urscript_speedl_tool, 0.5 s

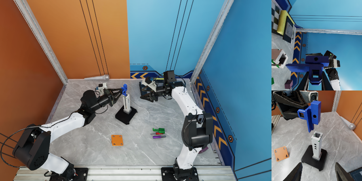R 41 643 516, -89 43 16, 18 0 98, 56. L -92 608 504, 80 1 60, 0 -100 1, 21. Camera 896, 0 77 64, 100 0 0

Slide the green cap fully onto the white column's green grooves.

speedl(in_tool([0.000, 0.000, 0.000, 0.00, 0.00, 0.00]), a=5) # right
rq_move(96) # right
speedl(in_tool([0.003, -0.022, 0.003, -0.01, 0.01, 0.01]), a=5) # left
rq_move(233) # left
